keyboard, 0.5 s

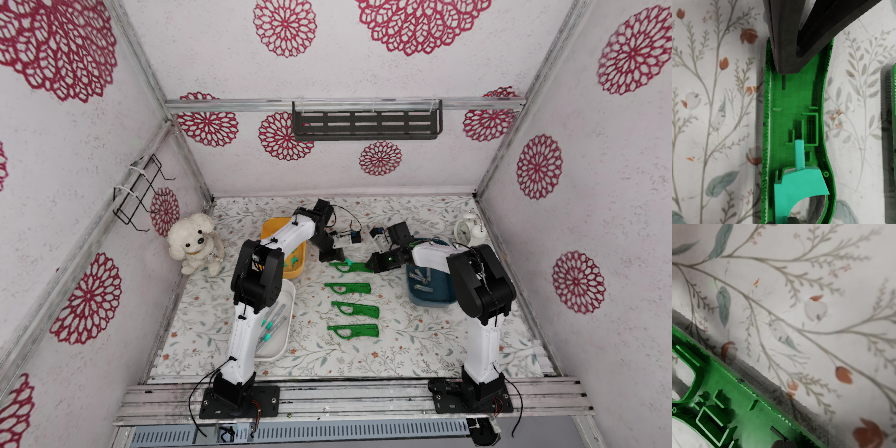R 115 865 527, -60 76 24, 77 47 44, 0. L 20 830 533, 52 86 -2, 0 -2 -100, 5. Camera 880, 0 77 64, 100 0 0

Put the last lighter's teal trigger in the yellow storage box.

L> f1 x5
